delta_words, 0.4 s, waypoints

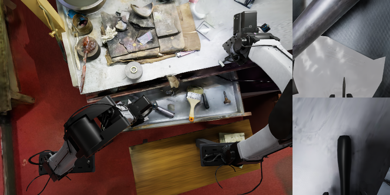R 365 729 278, 33 91 25, 61 0 -79, 33. L -41 923 34, 15 99 6, 38 0 -92, 14. Camera 753, 0 99 12, 100 0 0

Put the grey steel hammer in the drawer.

R left 1 down 10 near 4 tipnear 1 ccw 1 tipleft 1 close 12
